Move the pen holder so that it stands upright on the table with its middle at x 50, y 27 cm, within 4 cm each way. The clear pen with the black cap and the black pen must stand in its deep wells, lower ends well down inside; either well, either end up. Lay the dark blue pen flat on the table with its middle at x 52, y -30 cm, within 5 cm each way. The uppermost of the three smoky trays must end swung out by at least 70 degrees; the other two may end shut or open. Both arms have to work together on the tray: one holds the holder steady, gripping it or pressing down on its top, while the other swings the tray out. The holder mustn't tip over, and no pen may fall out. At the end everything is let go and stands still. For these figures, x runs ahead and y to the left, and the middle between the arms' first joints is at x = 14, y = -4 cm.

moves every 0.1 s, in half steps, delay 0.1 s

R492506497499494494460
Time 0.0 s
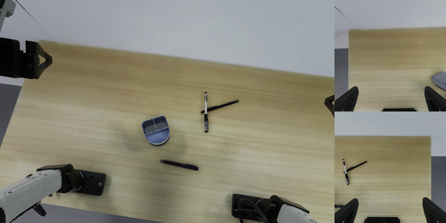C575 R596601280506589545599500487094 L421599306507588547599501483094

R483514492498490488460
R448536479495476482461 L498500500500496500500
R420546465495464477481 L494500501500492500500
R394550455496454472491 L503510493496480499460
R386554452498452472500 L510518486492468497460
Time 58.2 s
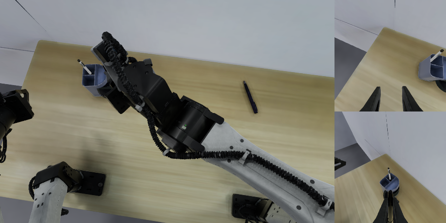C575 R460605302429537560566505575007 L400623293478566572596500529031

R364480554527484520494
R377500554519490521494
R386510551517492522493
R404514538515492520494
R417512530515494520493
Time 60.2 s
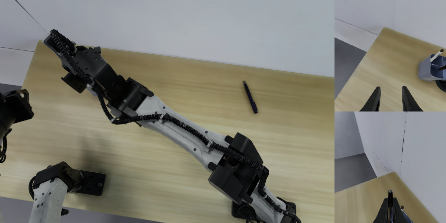C575 R429614317420520557558500581007 L400623293478566572596500529031

R505504503
R505506503
R504506501
R504508501
R504508501
R504506501
R502506502
R502508502
R502506502
R504506501
R504504501500500500494
R506510501
R508516499
R508514499
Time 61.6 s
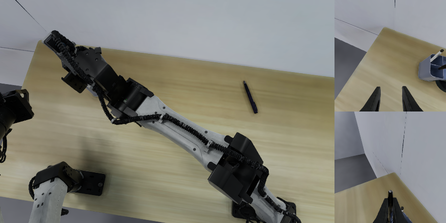C575 R429615317420520557558499582007 L400623293478566572596500529031

R506502499503500506494
R504492499505500509494
R504494499505500509494
R502510502505500507494
R500524502503500506494
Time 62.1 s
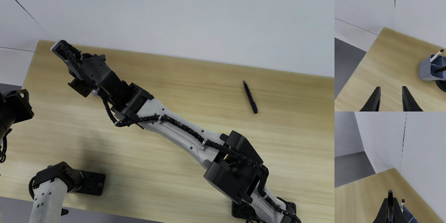C575 R430623317421522557558499582007 L400623293478566572596500529031

R499546504500500502494
R497570507498500498494
R493592507495500493494
R493608509492500489494
R495594507493500491494
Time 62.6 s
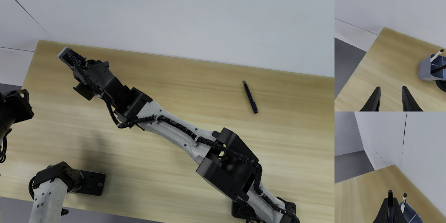C575 R429632317421524556558499582007 L400623293478566572596500529031

R497574507495500493494
R499538504
R499518504
R499506504
R501504504
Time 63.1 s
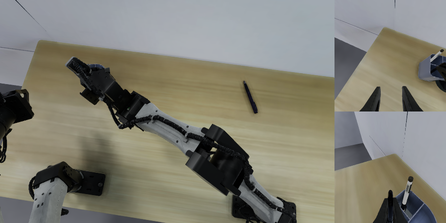C575 R429643317422530555558499582007 L400623293478566572596500529031

R501506504
R501506504
R501508504
R500510502
R502508502
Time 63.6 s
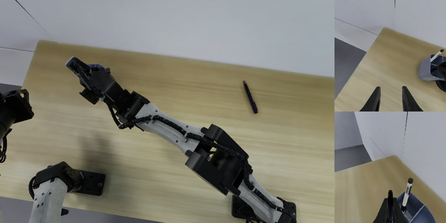C575 R429643318422528556558499582007 L400623293478566572596500529031

R502506502
hold
hold
hold
R502502502498500500522
R502502500498500498522
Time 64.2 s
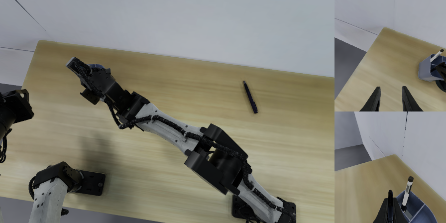C575 R429644318422528556558499581012 L400623293478566572596500529031

R505488495498500500516
R507478493
R523452480500498502500
R536416471503498506500
R562384453505500509500
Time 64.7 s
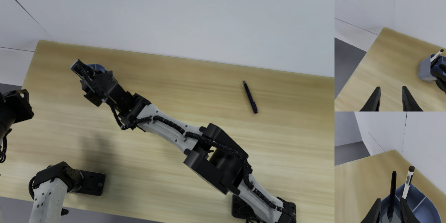C575 R431648316423532555558499582028 L400623293478566572596500529031

R579358442508500513500
R586346439508500515500
R582340440511500517500
R562356455511500517500
R547380465510500515500
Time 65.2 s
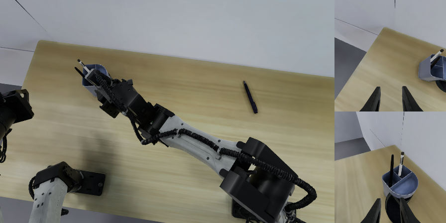C575 R447638305424535554557499582028 L400623293478566572596500529031

R525410480508500513500
R514436488505500509500
R507442493505500509500
R505438495505500509500
R505438495505500509500
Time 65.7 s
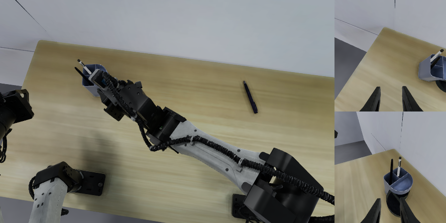C575 R451632302423533554558499582028 L400623293478566572596500529031

R505438495505500509500
R505442495505500509500
R505454495503500508500
R504476497
hold
R500512500
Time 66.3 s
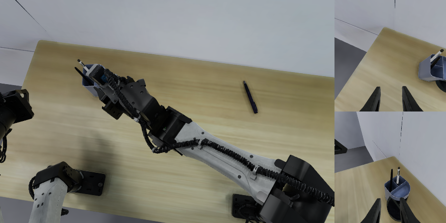C575 R452623302421527555557499582028 L400623293478566572596500529031

R498512500
R498512500
R500512500
R500512500
R500512500
R500512500
R498510500
R498510500
R498510500
R498508502
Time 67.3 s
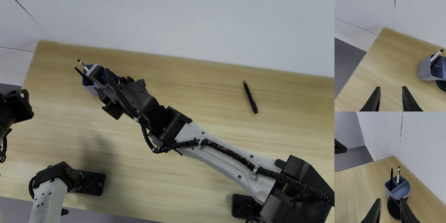C575 R452624301421528555557500582028 L400623293478566572596500529031

R498506502
R498506500
R498506502
R498506502
R498506502
R498506502
R498504502
R498504500
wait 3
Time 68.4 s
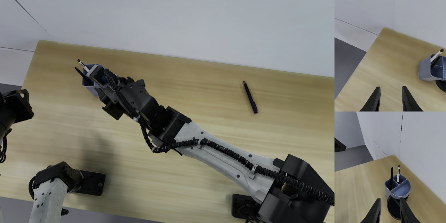C575 R452625302422529555557500582028 L400623293478566572596500529031

done
